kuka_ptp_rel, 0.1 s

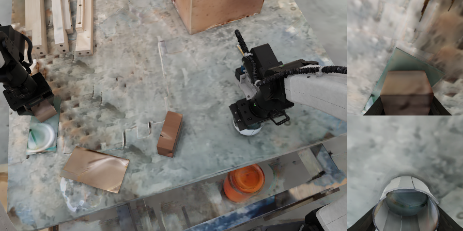R joints 12 97 55 -39 0 0, 308 -233 35, 16 3 -99, 21 -98 1, 76. L joints 4 128 99 -62 0 -25, 422 325 32, -1 0 -100, 47 -88 0, 50. Camera 2 1 718, 45 -5 -89, -13 -99 -2

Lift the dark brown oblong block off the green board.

R: GRIP(71.9)
L: PTP_REL {A1 -0.04, A2 -1.52, A3 0.99, A4 -1.21, A5 0.03, A6 -0.04}
L: GRIP(46.5)
